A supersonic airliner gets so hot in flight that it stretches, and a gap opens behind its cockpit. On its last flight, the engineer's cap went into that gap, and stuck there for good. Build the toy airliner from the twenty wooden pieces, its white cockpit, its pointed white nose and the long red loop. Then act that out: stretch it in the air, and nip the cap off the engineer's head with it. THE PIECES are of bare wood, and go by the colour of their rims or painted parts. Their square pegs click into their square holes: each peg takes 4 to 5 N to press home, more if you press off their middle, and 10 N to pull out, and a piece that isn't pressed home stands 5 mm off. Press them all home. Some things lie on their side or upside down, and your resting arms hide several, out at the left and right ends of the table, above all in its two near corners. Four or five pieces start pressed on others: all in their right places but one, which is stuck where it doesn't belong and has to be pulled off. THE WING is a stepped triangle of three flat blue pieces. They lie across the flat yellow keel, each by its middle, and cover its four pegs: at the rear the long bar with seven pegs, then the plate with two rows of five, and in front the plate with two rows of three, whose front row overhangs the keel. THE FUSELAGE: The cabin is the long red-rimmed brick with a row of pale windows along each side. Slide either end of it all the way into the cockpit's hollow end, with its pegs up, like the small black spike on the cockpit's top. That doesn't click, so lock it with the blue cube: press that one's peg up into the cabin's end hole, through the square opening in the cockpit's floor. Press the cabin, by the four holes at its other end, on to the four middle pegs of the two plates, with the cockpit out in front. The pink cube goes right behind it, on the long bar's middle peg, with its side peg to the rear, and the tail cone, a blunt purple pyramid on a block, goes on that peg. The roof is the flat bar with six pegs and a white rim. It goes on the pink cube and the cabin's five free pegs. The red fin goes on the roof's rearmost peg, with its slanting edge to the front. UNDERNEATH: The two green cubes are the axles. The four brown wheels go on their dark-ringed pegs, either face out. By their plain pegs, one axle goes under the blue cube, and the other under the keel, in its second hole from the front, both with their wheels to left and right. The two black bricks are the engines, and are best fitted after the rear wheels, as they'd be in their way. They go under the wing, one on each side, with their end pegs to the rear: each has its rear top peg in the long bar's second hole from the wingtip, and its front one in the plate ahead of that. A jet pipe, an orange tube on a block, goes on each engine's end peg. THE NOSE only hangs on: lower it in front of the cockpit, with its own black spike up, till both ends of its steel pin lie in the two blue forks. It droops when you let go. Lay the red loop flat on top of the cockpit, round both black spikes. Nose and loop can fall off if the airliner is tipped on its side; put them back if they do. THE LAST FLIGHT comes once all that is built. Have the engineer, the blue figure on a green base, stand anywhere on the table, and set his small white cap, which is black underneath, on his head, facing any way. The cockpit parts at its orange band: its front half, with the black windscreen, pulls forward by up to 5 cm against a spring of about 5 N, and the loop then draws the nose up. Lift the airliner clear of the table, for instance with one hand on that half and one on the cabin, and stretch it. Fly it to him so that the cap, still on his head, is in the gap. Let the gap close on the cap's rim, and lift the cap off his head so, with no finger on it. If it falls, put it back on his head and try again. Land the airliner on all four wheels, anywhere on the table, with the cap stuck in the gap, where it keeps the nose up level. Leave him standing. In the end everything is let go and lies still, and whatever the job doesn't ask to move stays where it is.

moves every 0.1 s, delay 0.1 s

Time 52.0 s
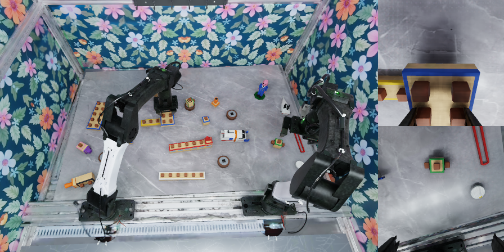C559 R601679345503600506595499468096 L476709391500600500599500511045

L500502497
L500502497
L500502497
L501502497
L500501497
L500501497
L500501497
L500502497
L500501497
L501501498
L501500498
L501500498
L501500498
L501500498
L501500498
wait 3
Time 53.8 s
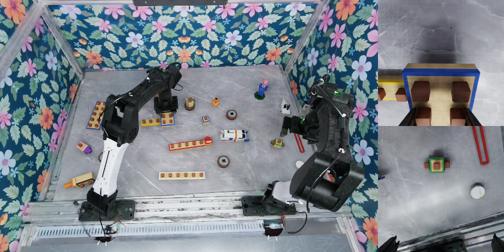C559 R601679345503600506595499468096 L477709391500600500599500511045

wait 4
L500502500
L500505500499500501490
L500507500
L500509500498500501490
L500510499
L500510499498500501490
L500509499498500501490
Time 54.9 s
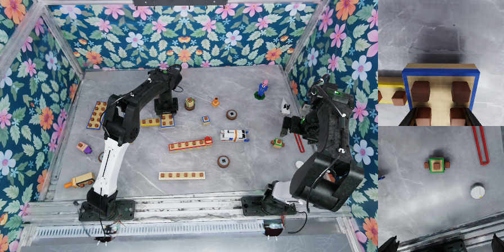C559 R601679345503600506595499468096 L476712390499600498599501511045

L499512499497500501490
L499514498497500501490
L499516498496500502490
L499515498496500502490
L499514498496500501490
L500502499499500500490
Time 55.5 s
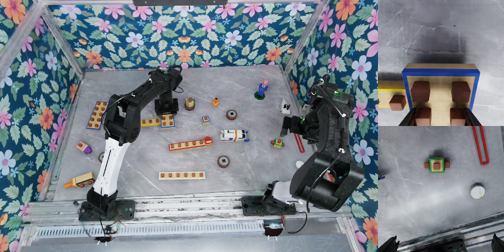C559 R601679345503600506595499468096 L476713390498600497599502511045

L500493501501500499490
L500494501
L500494501
L500494501
L500494501
L500494501
L500494501
L500494501
L500494501
L501494501
L500495501
L500495501
L500494501
L500494501
L500494501
L501495501
L501494501
L501495501
L500494501
L500494501
L500495501
L501495501
L501495501
L501495501
L501495501
L501495501
L500502500500499499490
L499508498499499500490
L499510498
L499514496498499501490
L498518495497498501490
L498520494496498502490
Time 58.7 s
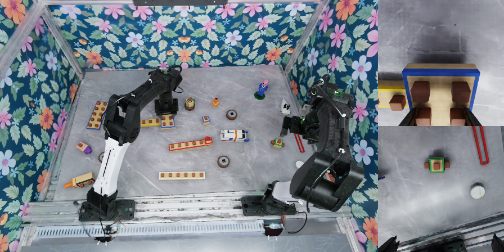C559 R601679345503600506595499468096 L476713390498600497599502511045

L497523493495499502490
L497525492494499502490
L496528491494499503490
L496530490493499503490
L496530490493499503490
L496530490493499503490
L496530490493499503490
L496530490493499503490
L496530490493499503490
L496530490493499503490
L496530490493499503490
L496530490493499503490
L497523493495499502490
L498516496497499501490
L499508499499499500490
L500500501501499499490
L500501500500500500522
L501502499500500500522
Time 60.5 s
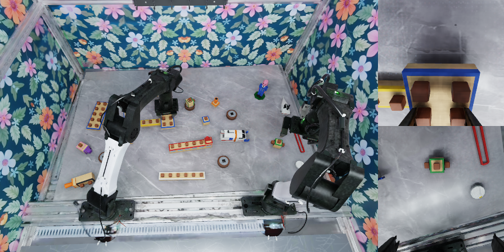C559 R601679345503600506595499468096 L476713390498600497599502511046

L500501500500500500520
L500501500
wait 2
L501494501
L501486502501500499500
L496475505503501498500
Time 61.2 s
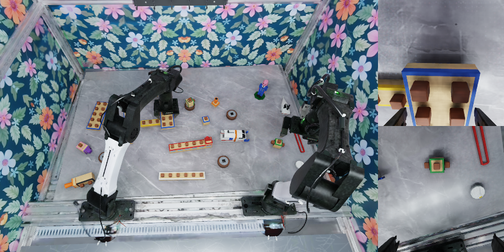C559 R601679345503600506595499468096 L476712390498600497599502511066

L491467508504501498500
L479465510504502498469
L468463514504503498469
L471471511503503498484
L468481511503504499500
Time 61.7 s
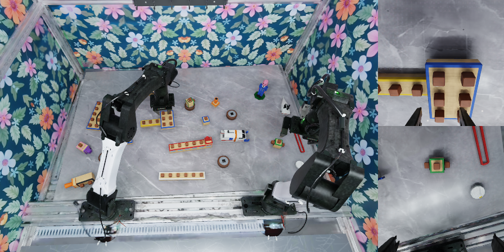C559 R601679345503600506595499468096 L471705392499600499599501511036

L467490509502506499500
L462494509502506499500
L457495509503506499500
L454493510504506499500
L456491510505507498500
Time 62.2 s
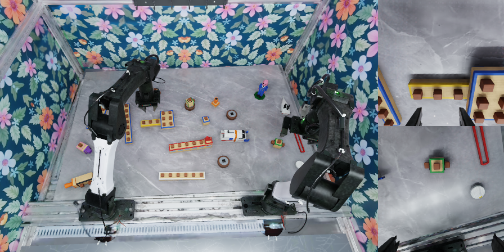C559 R601679345503600506595499468096 L455703394498600497600502509036

L472490509505507498500
L472491508505507498500
L469492507504507499500
L462493506504507499500
L455496508503506499500
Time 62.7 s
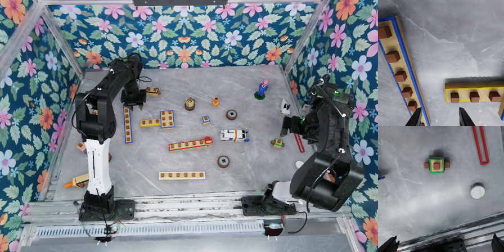C559 R601679345503600506595499468096 L441702395499600498600501504036

L454499508501507499500
L456502508500507499500
L473502506500507499500
L473502508500507499500
L469503509499507499500
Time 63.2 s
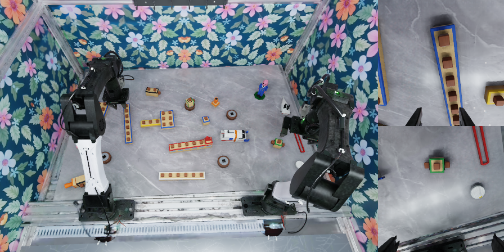C559 R601679345503600506595499468096 L423702396499600499600501502036

L461504511499507499500
L468507508499505499500
L467509504498505499500
L467508503498507499500
L461506505499507499500
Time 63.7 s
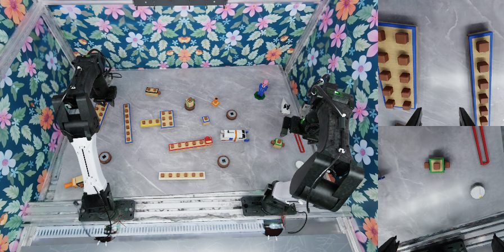C559 R601679345503600506595499468096 L410700398498600500600502498036

L470507504499506499500
L469508501498505499500
L473510500498506498500
L472510501499506498500
L473511501499505498500
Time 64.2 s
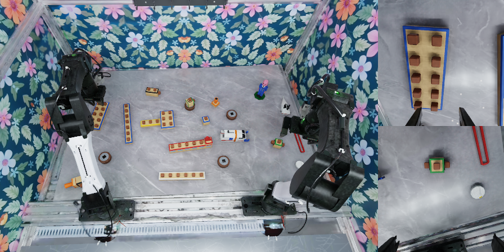C559 R601679345503600506595499468096 L397700399498600500600502494036

L477512501499504498500
L484513502499504498500
L489513502499504498500
L491513502500504498500
L493511503500503499500
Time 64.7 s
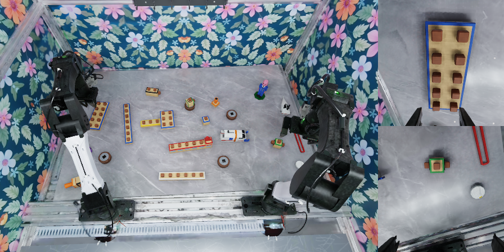C559 R601679345503600506595499468096 L389701398498600499600502491036

L494513503
L495516503
L495517503
L495517502
L495516503
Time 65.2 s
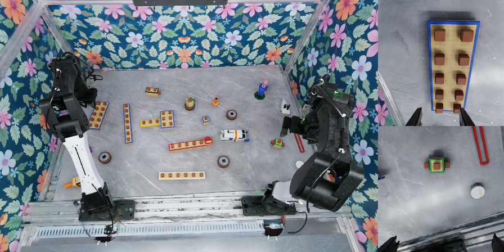C559 R601679345503600506595499468096 L388703398498600499599502490036

L496515503
L497514503
L497513502
L497513502
L497513502
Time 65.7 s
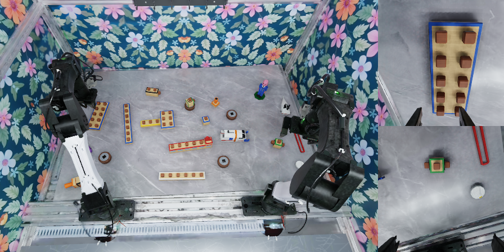C559 R601679345503600506595499468096 L388704398498600500599502490036

L497512502
L497512502
L497512502
L497512502
L497512502
L498511501
L498511501
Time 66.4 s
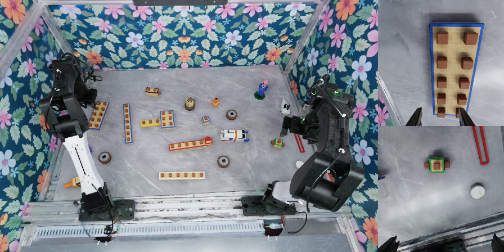C559 R601679345503600506595499468096 L388704398498600500599502489036

L499510501
L499510501
L499510500
L499510500
L499510500
L499509501
L499509501
L499508501
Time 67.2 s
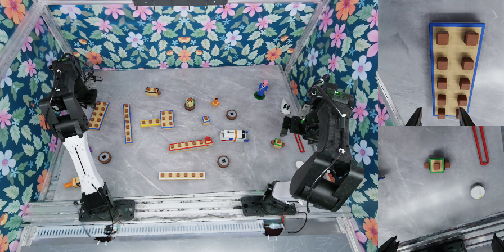C559 R601679345503600506595499468096 L387705398498600500599502489036

L499507501
L499507501
L499506501
L499506501
L499505501
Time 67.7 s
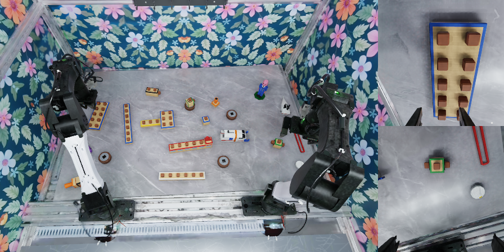C559 R601679345503600506595499468096 L387705398498600500599502489036

L500505501
L500505501
L501512501501501498500
L503518502501502497500
L503522501500502496500
L501518504501501497500
L500517505
L501519502
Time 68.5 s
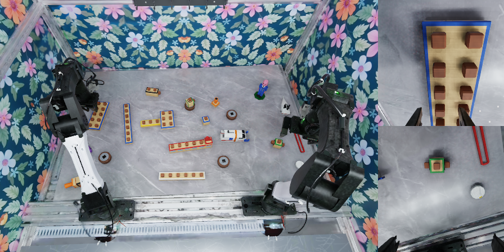C559 R601679345503600506595499468096 L388710398500600499599500488036

L501517501
L500512502500500499500
L498506503501499500500
L498507503
L498509502
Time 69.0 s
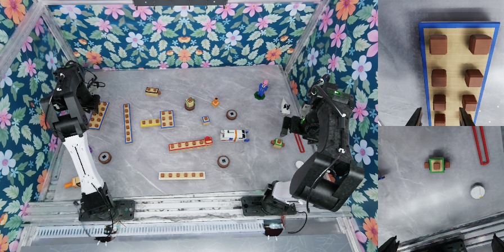C559 R601679345503600506595499468096 L388714398500600499599500488036

L499510501
L499511500
L499510500
L499509500
L499508500
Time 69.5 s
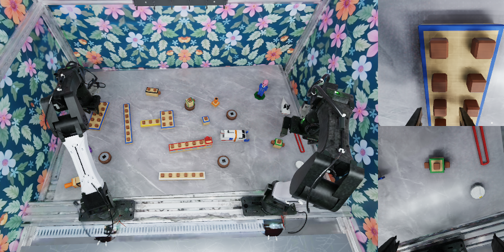C559 R601679345503600506595499468096 L388715398500600500599500488036

L499508500
L499507500
L499506500
L499506500
L499506500
L499506500
L499506500
L499506500
L499505500
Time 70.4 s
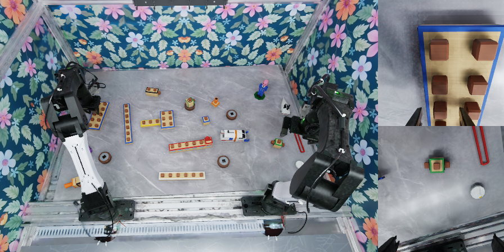C559 R601679345503600506595499468096 L388716398500600500599500488036

L499503501
hold
hold
hold
hold
L501499501500499500465
